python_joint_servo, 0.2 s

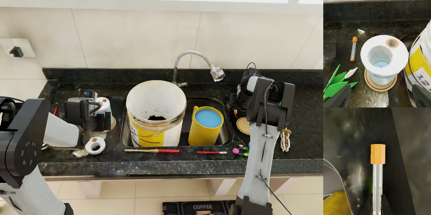R joints -19 149 118 -37 -1 -2, 547 -416 14, 36 -10 -93, -28 -96 -1, 13. L joints -2 96 32 30 0 0, 409 217 115, 83 -2 -55, -3 -100 0, 92. Camera -120 6 702, 70 -6 -71, -4 -100 4
right.servo_j([-0.335, 2.608, 2.065, -0.648, -0.024, -0.043])
right.gripper.move(0.013)
left.servo_j([-0.030, 1.668, 0.552, 0.531, -0.002, 0.000])
left.gripper.move(0.092)

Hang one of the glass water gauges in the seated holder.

right.servo_j([-0.334, 2.598, 2.061, -0.654, -0.029, -0.042])
right.gripper.move(0.007)
left.servo_j([-0.026, 1.651, 0.555, 0.515, 0.018, 0.004])
left.gripper.move(0.091)
